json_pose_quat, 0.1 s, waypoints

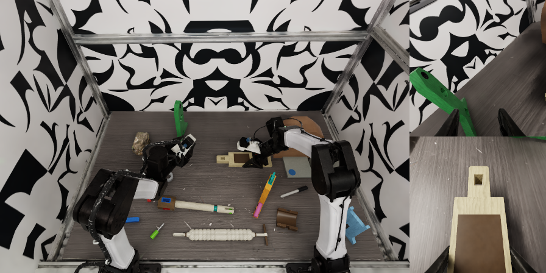R 420 -107 58, 4 70 -71, 100 -2 4, 60. L 434 127 163, 86 -50 -12, -49 -73 -48, 45. Camera -126 59 882, 63 0 -78, 0 -100 0
{"right": {"position": [0.420, -0.107, 0.058], "rotation": [0.253, -0.655, -0.653, -0.284], "gripper": 0.060}, "left": {"position": [0.434, 0.127, 0.163], "rotation": [0.007, 0.651, -0.370, 0.663], "gripper": 0.045}}

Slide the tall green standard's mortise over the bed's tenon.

{"right": {"position": [0.408, -0.107, 0.049], "rotation": [0.271, -0.658, -0.649, -0.269], "gripper": 0.046}, "left": {"position": [0.473, 0.157, 0.138], "rotation": [0.037, 0.730, -0.240, 0.639], "gripper": 0.042}}
